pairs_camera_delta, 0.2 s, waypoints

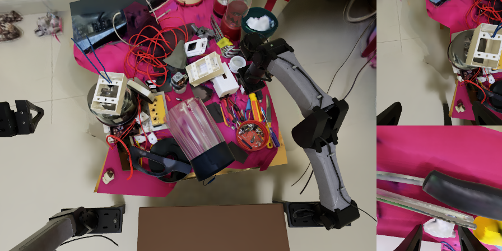R 229 -154 795, -3 23 97, 42 89 -20, 48. L -388 -28 439, -5 -23 97, 100 -4 4, 92. Camera 730, 1 -29 -96

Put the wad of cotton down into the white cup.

R: position x=-1 y=+0 z=-3 rotation rx=+0.4 ry=+0.1 rz=-0.1 grip=-1 | L: position x=+0 y=+0 z=+0
